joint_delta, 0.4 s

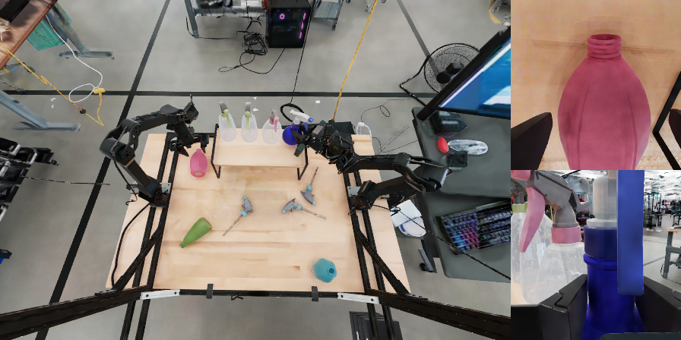R joints -35 77 25 55 4 0, 247 -145 250, 65 76 4, 76 -65 0, 30. L joints 66 98 64 -62 13 -32, 220 305 79, -20 -18 -96, 15 -98 15, 79. Camera -253 8 928, 42 1 -91, 1 -100 0

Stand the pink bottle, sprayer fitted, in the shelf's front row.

R455554511540456506470 L491540453589500490501
